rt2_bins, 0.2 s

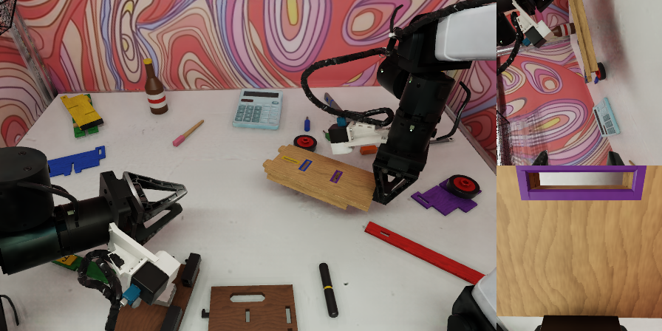R 245 -254 92, -18 12 -98, 85 -48 -22, 40. L 168 78 161, 57 -77 -29, -1 34 -94, 37. Camera -127 -34 495, 74 2 -68, 0 -100 -3

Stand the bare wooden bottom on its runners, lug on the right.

0 142 136 124 123 123 137 255 128 128 128 128 128 128 153
